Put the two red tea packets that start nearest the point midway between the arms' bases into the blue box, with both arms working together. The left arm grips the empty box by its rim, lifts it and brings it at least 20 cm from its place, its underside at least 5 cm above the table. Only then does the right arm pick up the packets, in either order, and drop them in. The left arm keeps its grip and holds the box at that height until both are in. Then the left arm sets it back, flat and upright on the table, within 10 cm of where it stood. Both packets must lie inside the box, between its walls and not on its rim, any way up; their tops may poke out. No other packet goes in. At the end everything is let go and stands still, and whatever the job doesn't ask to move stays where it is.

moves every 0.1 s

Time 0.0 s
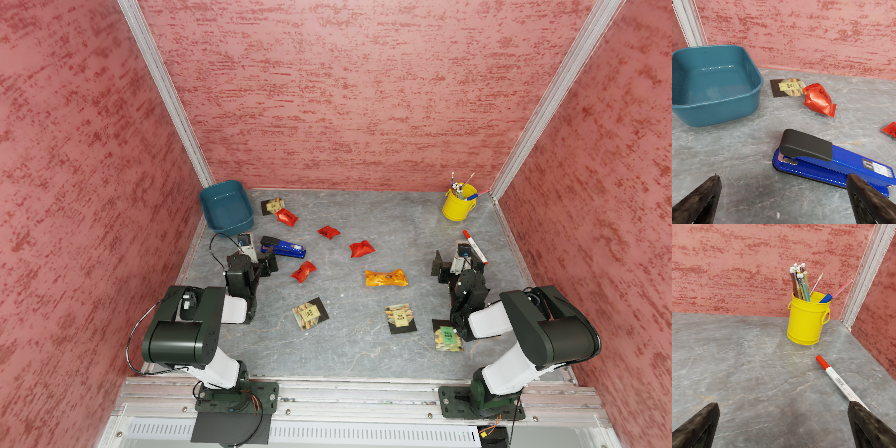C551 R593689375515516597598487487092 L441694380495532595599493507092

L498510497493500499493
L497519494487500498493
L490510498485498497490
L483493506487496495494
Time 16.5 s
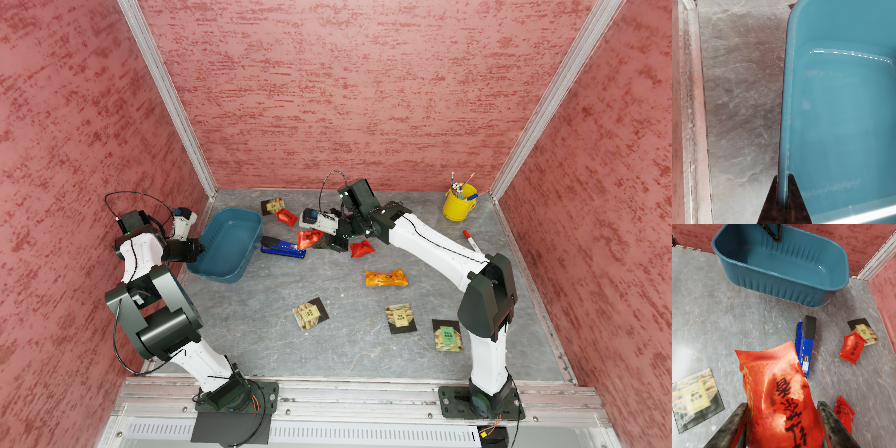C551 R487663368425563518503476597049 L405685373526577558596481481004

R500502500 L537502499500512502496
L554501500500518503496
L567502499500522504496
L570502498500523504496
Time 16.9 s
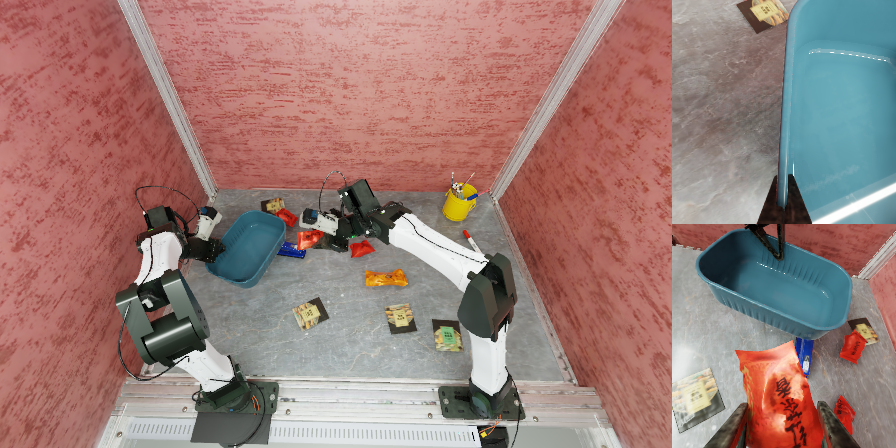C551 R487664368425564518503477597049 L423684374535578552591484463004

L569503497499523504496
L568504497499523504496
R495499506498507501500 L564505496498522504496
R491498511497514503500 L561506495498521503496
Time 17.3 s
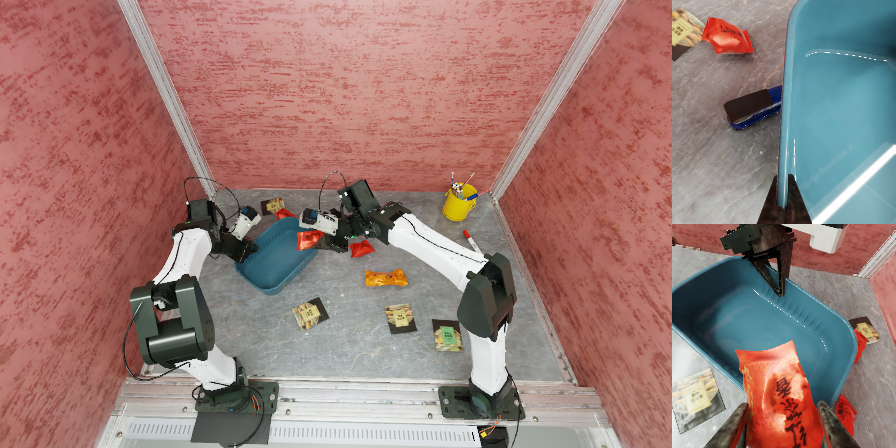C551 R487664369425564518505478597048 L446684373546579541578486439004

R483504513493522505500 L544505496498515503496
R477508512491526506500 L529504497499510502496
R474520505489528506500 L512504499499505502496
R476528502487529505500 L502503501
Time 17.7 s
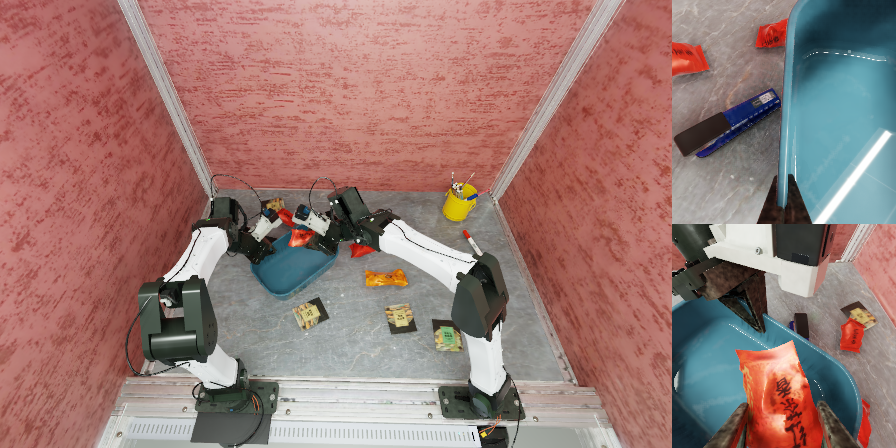C551 R482669371428563528526488596048 L457685372550579535570487430004

R483532502488527504500 L499503501
R489528503489525503500 L498503502
R494519504493520503500 L498503502
R496511503496515502505 L499503501
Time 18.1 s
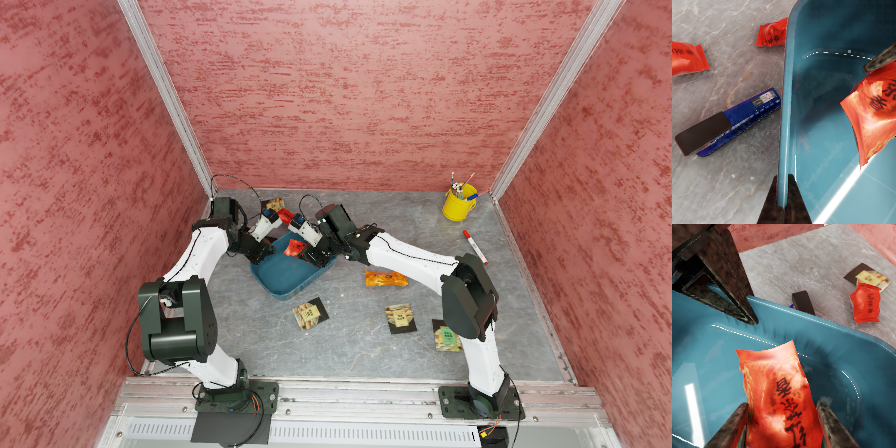C551 R479680370434567533545500589048 L457685372549580535570487430004

R497502503499510502524 L499503502
R497498502500506501524 L499502502
R501495494500502499515 L499502502
R504494487500498497500
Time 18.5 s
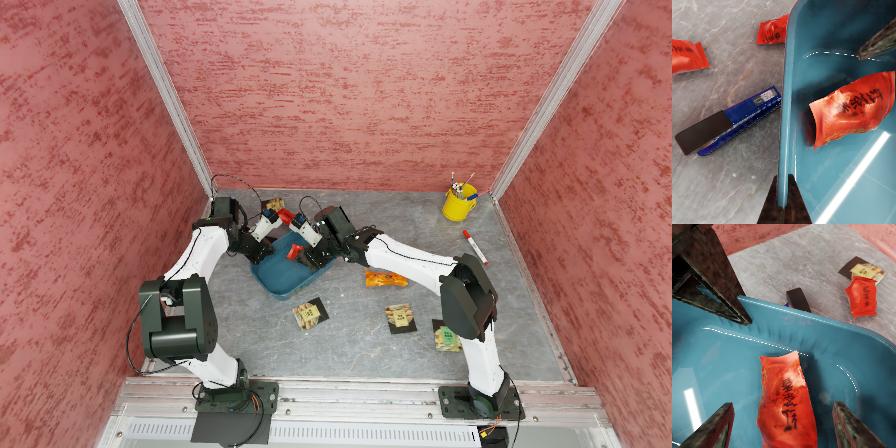C551 R479681370435568535549502587071 L457686372549580535570487430004

R520482480501491495500
R534469474502484494500
R557456480506477494500
R574448490509472496500
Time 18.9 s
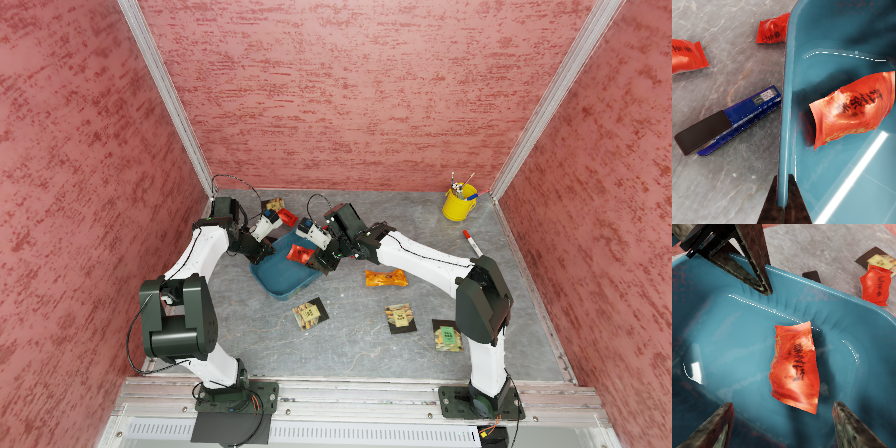C551 R486679365436572526538500592071 L457686372549580534570488430004

R585465507511470495505
R586487514511467493505
R575516518509465490507
R564531522508464490505
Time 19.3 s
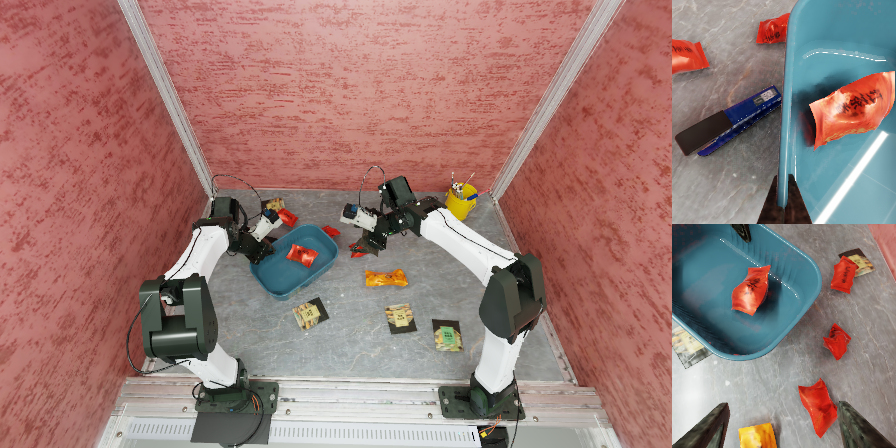C551 R518673376435574518513487598079 L457686372549580534570488430004

R546543530508466492507
R537553534508469493505
R525556531506475495500
R516554530505480497500
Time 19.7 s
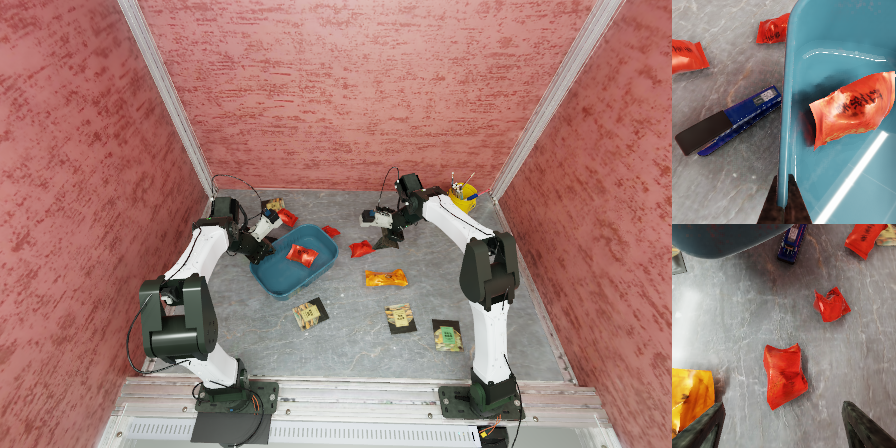C551 R532692391438578507488482598084 L457686372549580534570488430004

R507539517502486499500
R501525507500491500500
R498507497500495501500
R496495496500497501500
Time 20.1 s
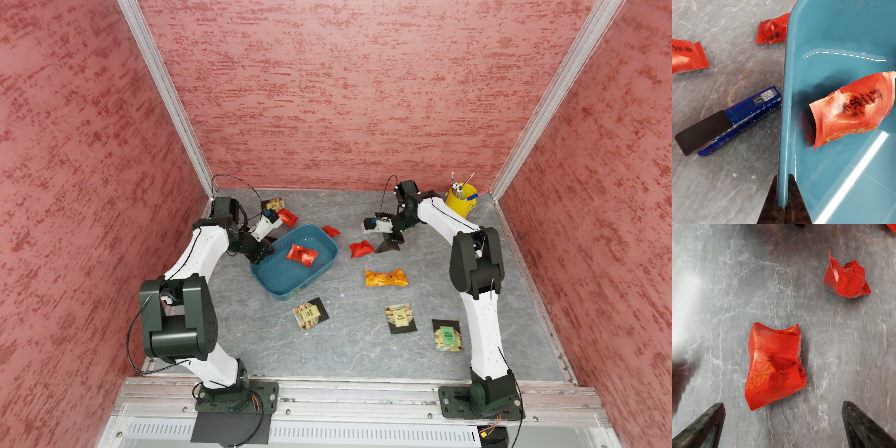C551 R534703395439579503480481596084 L457686372549580534570488430004

R496492496
R497493495
R497493495
R497493495
R497493496
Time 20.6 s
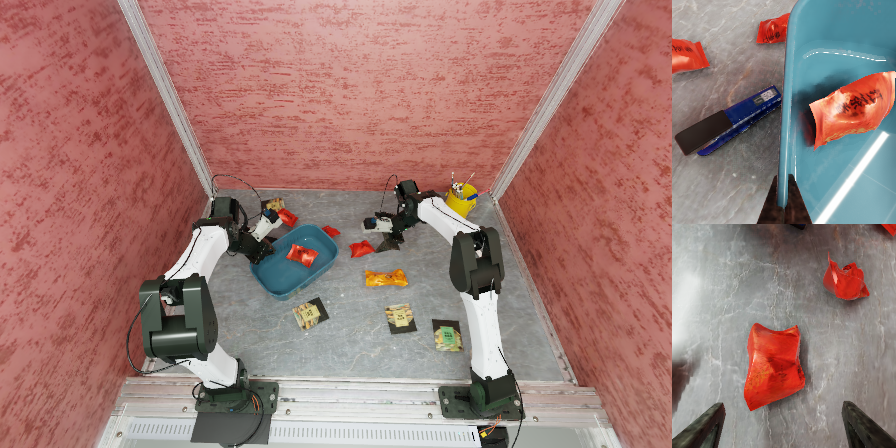C551 R533703396439579503479481596084 L457686372549580534570488430004

R498494497
R499496497
R499498498
R500498499
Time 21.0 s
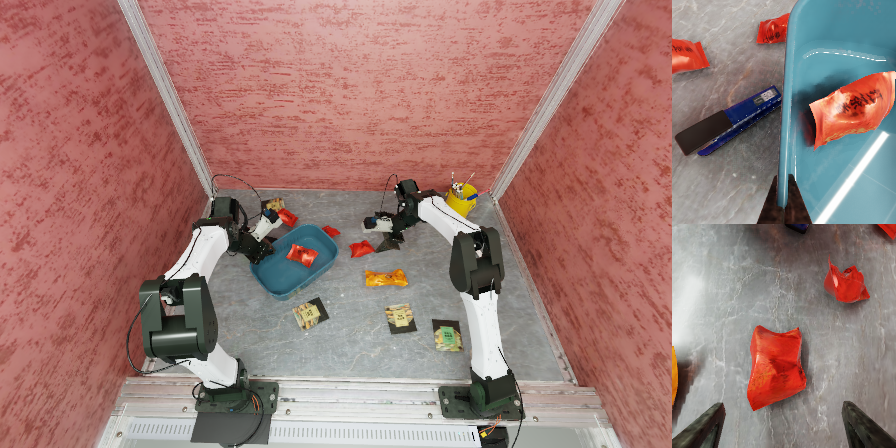C551 R533702395438579502479482596084 L457686372549580534570488430004

R499497500
R499498500
R499498501
R499498501
R499498500
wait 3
R496504501
R492509502500502500500
R486520500498502499500
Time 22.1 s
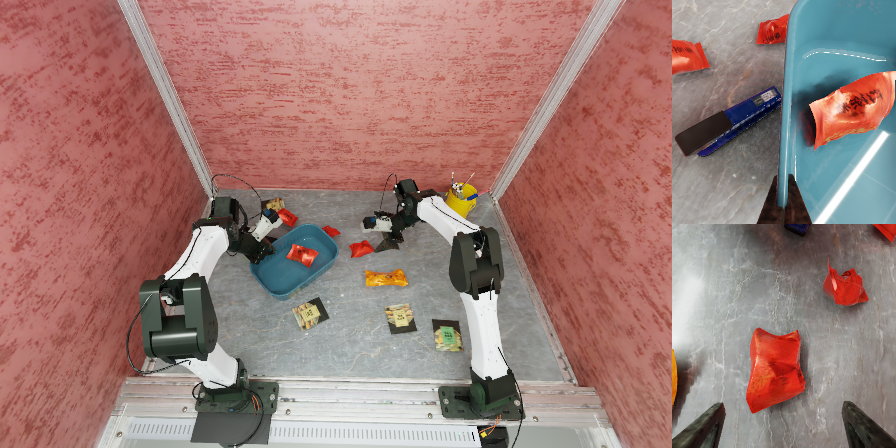C551 R532701395438578502479481596084 L457686372549580535570488430004

R482530497496502497500
R483537494494502496500
R486544494492502495500
R493541496493503495495
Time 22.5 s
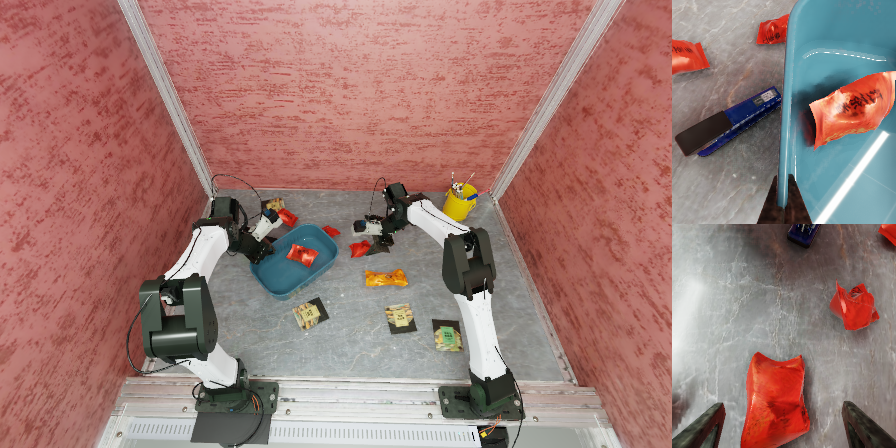C551 R525706393438578500478483596083 L457686372549580535570488430004

R499535499494503495495
R502525502497503495490
R504520502497503496490
R504519502498502496490
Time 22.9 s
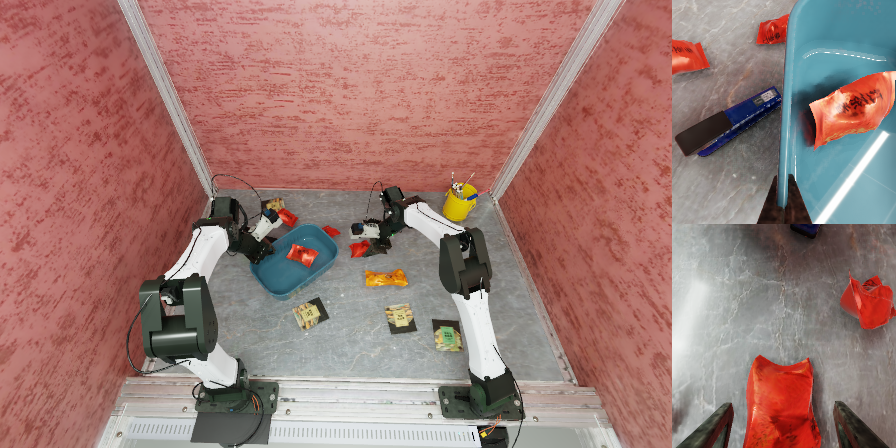C551 R524709393438579498479485597071 L457686372549580535570488430004

R503519502498502496490
R503519502498502496490
R503519502498502496490
R503516501498502497490
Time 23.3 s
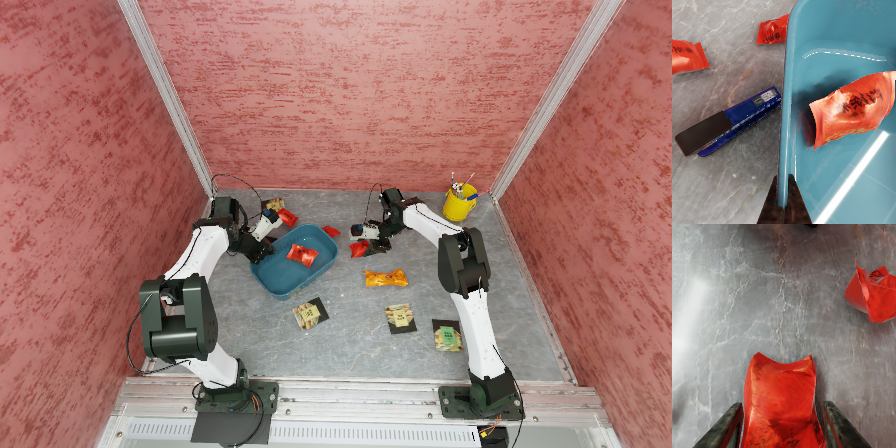C551 R525712393440580498479487597056 L457686372549580535570488430004

R502510500499501498490
R501503500500501499490
R501503500500500499490
R502503500500500499490
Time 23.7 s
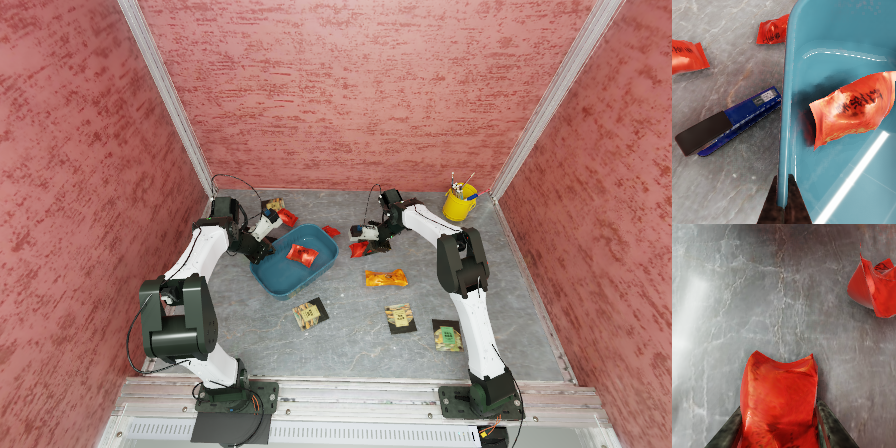C551 R525713394440580498480487597048 L457686372549580535570488430004

R502502499500500499495
R502502499500500499495
R501493501500503500495
R500484503500505501505
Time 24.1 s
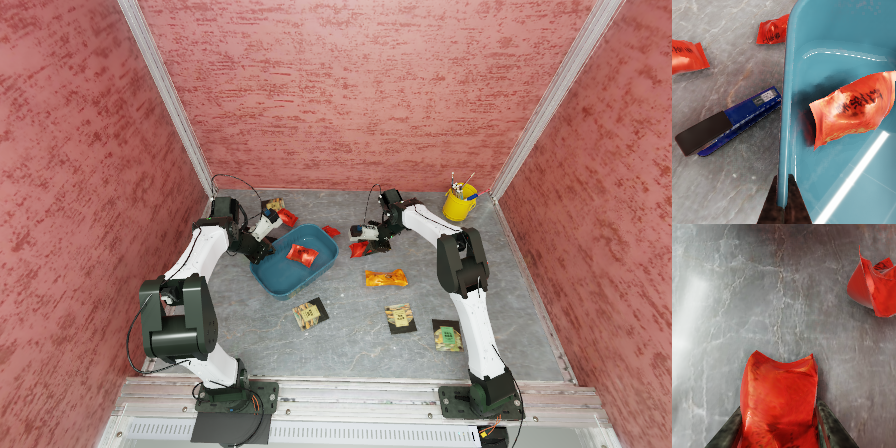C551 R524713394441580498481488597048 L457686372549580535570488430004

R503459501499515504500
R506435498500523507500
R507409494501532510500
R504389498505538514500
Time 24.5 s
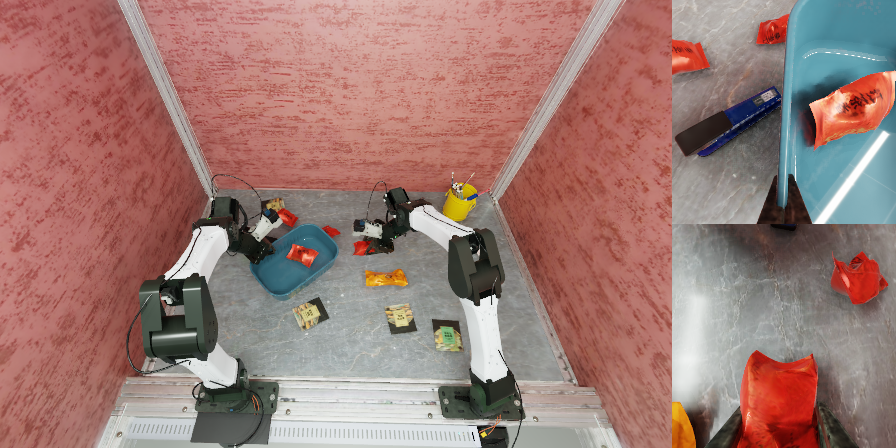C551 R527702390440580508503492600048 L457686372549580535570488430004

R497387502507542516500
R492397501505544517500
R481411500504546518500
R475420500503547519500
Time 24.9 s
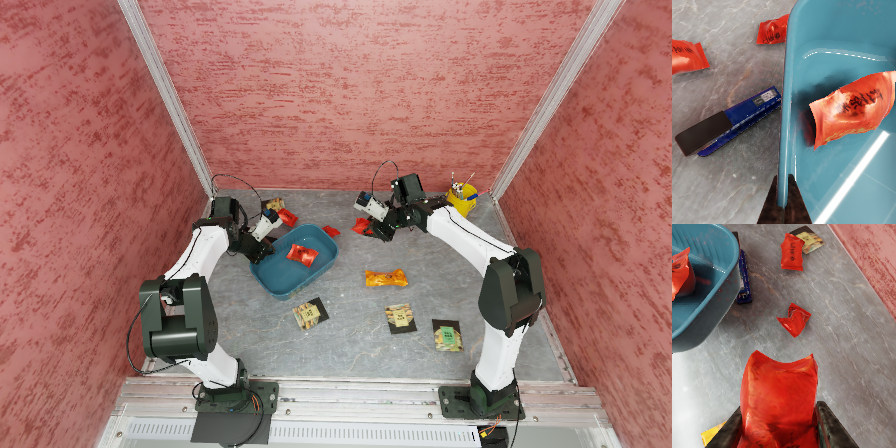C551 R524673388441572537543489590048 L457686372549580535570488430004

R460431495504547520500
R449437490506546521500
R436457478506539520500
R429472471506533519500
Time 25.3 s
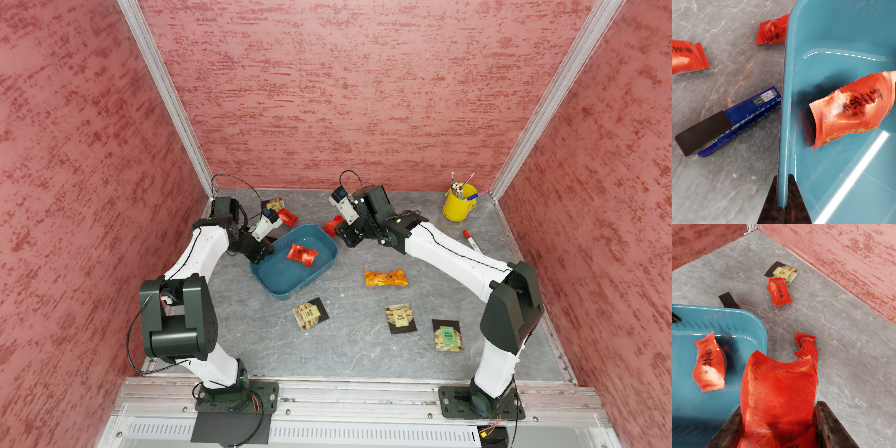C551 R503664378450565557572495569048 L457686372549580535570488430004

R430486472506524516500
R432500476506517513500
R444512480505512510500
R451514480505508509500
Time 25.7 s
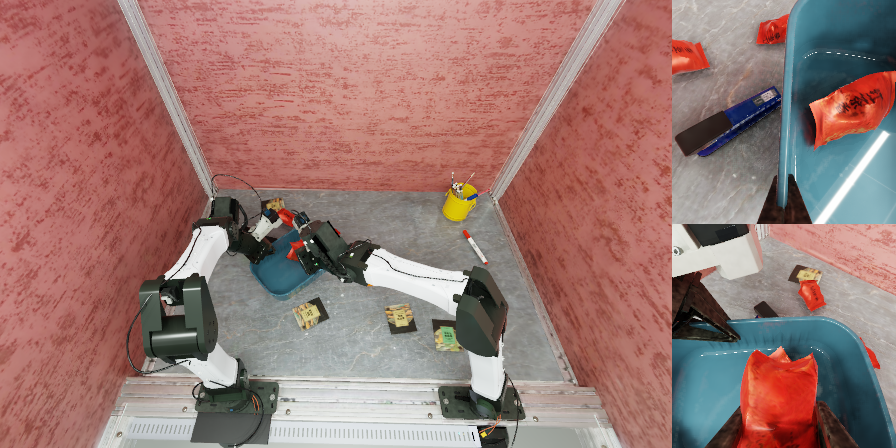C551 R482671366453563562579497562048 L457686372549580535570488430004

R465507485505506509500
R474502490505505508500
R486495498505504508500
R494494502504504507500
